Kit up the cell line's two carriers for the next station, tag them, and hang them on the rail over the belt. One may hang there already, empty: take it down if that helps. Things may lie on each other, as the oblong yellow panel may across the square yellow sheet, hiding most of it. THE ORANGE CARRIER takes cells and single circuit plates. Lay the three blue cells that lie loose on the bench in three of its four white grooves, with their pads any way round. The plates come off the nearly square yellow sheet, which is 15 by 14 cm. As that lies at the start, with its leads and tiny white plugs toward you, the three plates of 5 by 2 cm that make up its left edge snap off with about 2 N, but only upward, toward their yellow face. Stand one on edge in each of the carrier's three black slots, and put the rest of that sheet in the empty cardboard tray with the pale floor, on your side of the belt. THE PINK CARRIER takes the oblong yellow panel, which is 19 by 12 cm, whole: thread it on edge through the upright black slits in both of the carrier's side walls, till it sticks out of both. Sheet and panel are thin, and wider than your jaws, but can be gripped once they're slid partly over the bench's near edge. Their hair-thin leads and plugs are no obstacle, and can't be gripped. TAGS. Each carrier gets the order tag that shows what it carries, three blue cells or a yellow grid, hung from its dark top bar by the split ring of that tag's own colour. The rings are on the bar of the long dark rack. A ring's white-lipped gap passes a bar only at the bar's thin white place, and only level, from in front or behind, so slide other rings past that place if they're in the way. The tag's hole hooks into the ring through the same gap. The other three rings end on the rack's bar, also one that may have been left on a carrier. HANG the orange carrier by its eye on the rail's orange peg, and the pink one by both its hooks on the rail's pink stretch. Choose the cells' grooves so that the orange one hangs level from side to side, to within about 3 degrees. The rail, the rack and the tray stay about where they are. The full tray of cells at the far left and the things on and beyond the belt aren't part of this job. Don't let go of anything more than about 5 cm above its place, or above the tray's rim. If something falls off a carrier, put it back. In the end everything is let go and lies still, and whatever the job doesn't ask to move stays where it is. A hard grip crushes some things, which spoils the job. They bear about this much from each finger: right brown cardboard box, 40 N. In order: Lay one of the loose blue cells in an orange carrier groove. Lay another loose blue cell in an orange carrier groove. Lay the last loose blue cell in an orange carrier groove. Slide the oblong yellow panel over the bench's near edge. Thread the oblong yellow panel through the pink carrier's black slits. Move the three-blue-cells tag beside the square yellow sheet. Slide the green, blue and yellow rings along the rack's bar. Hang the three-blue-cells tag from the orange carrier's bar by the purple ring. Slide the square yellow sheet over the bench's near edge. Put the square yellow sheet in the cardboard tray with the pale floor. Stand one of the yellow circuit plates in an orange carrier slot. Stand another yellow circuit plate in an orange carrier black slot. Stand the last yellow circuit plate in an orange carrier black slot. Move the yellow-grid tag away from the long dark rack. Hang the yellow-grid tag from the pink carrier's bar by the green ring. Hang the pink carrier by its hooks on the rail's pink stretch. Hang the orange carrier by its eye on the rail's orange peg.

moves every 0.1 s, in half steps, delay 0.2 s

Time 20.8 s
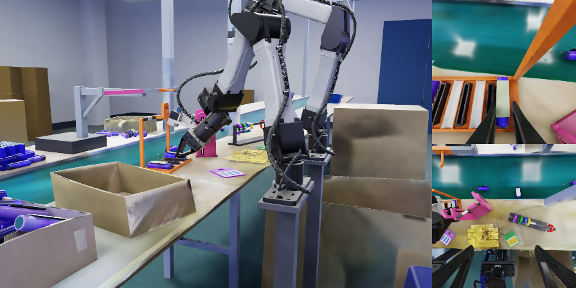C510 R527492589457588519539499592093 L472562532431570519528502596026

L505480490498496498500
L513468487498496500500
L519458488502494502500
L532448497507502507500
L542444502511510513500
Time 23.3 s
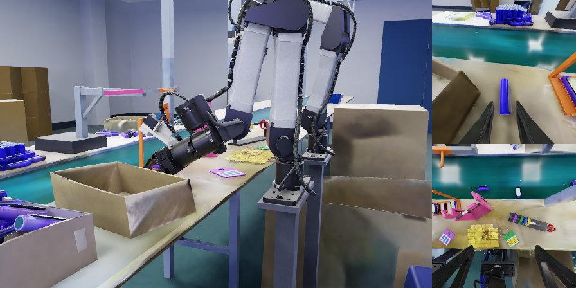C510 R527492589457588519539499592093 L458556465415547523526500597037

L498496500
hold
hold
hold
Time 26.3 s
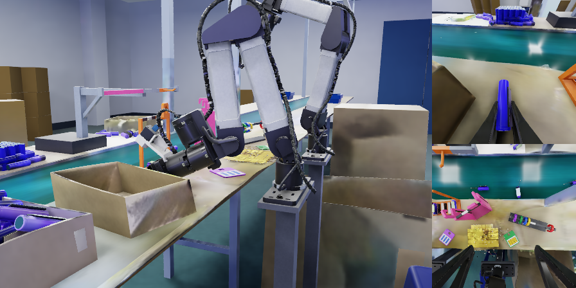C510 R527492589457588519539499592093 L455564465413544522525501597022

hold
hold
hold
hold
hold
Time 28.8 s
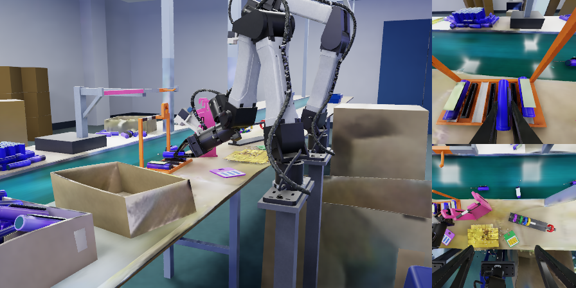C510 R527492589457588519539499592093 L471558521415547523528503596022

L487486511507498507490
L487488509505498508490
L489488507505498506490
L490490503
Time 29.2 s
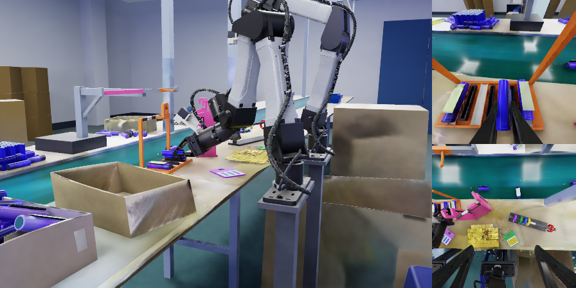C510 R527492589457588519539499592093 L471558522414545524528502596022

L492492499
L496496496
hold
hold
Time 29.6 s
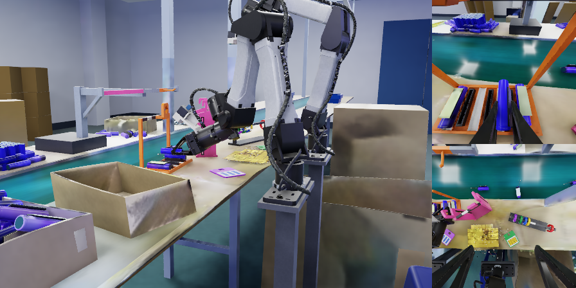C510 R527492589457588519539499592093 L470556522413543524527501596022

hold
hold
L496504496502504502490
L491506493504508504490
L495522488502508500490
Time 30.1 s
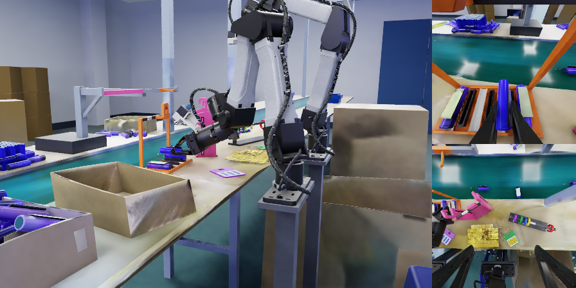C510 R527492589457588519539499592093 L469556522413542524527501596022

L507538487498508496490
L512532497497508494490
L512520501498508496490
L508508503500508498490
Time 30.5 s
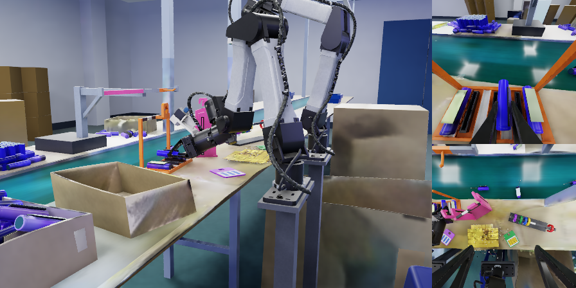C510 R527492589457588519539499592093 L468559520412542524527502596022

L508508501500506498490
L510510501500506496490
L510512499500506496490
L510512499
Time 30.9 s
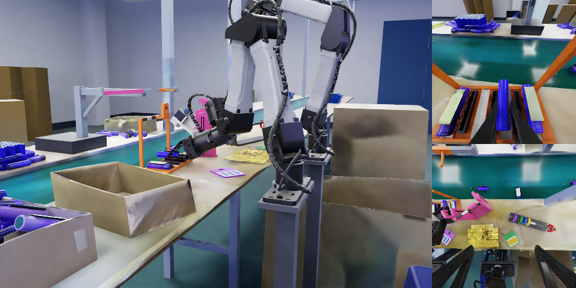C510 R527492589457588519539499592093 L468559520413541525528501596022

L506508499
L502504502500502498514
L500502500500500500508
hold
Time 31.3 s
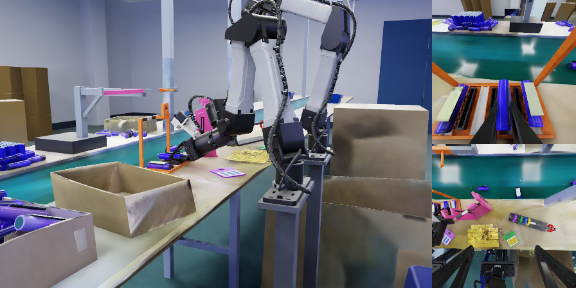C510 R527492589457588519539499592093 L469560520414542527530501595024

hold
hold
hold
hold
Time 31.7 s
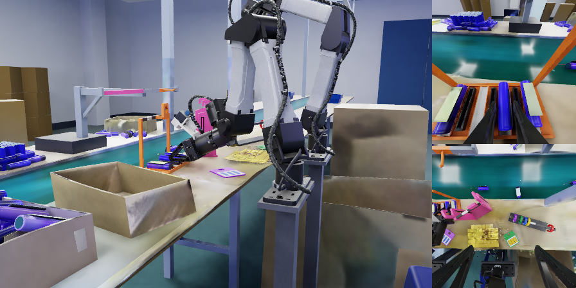C510 R527492589457588519539499592093 L469560520414542528531500595030

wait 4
R478516502503500514500 L503498494496498496500
R458532506506500528500 L507494489494498495500
R461576489501500530500 L511484485494496497500
R464598475499500532500 L512474481496492496500
R467614465497498532500 L530468481
R465618465495498533500 L546466480500496500500
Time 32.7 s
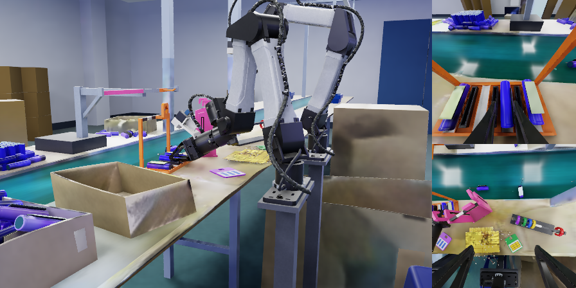C510 R526507587453587517540503592093 L469559519414544525529503596030

R465620467495498533500 L555470487502502500500
R465622465495496531500 L549470492504502502500
R475618462494496525491 L530478495
R483610463494496519491 L516484497
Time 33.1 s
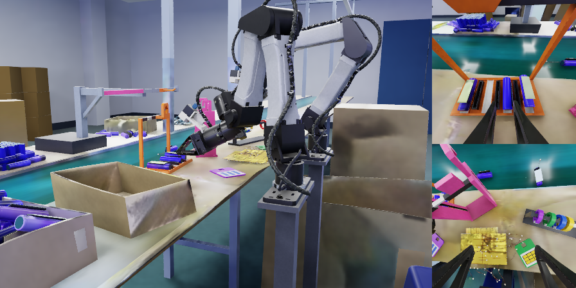C510 R527534579448585511538511592093 L476554517414544526530503595030

R489584471493498513484 L506492497
R494564476495498508489 L504492498
R487526487497498510494 L504490500
R484506495499498510500 L504490500
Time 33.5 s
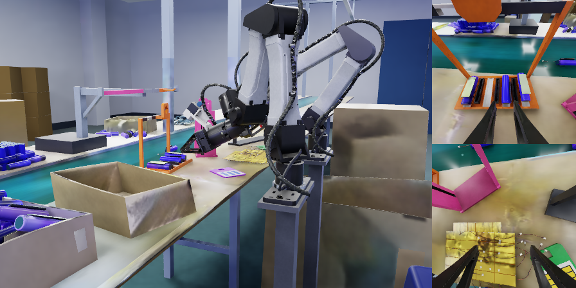C510 R529554572448585505537517592074 L478554517414543526530503595030

R484494499499500510500 L504490502
R488494499499500508500 L502492502
R492498497
R496500496
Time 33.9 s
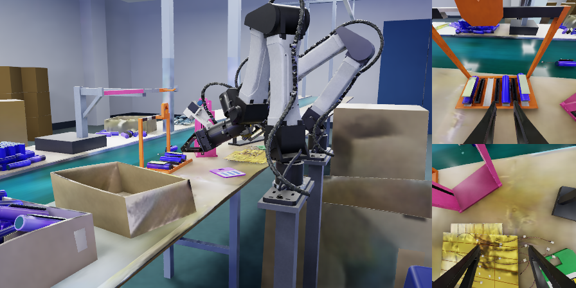C510 R528555572446584505536518592074 L478553517413543526529501596030

R498500496
hold
hold
hold
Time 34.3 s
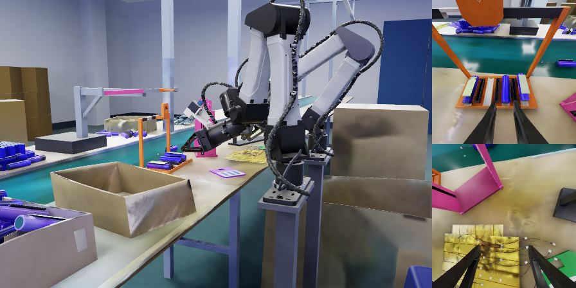C510 R528555572444583505536519591074 L478553517413543526529502596030

hold
R494516501502500502500
R486534501505500506500
R490542501505500506500
R490536505
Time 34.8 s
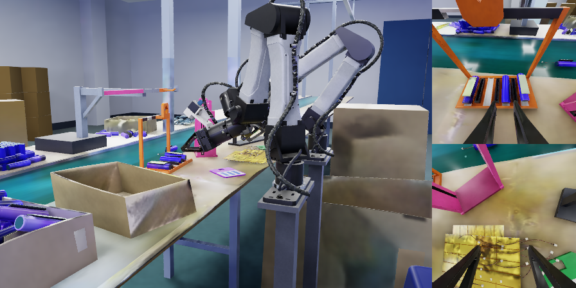C510 R527557571444582504535519592074 L478553517413543526529501596030

R493522509504502504500
R497522506502502500500
R503518508502504496500
R509518507499506494500
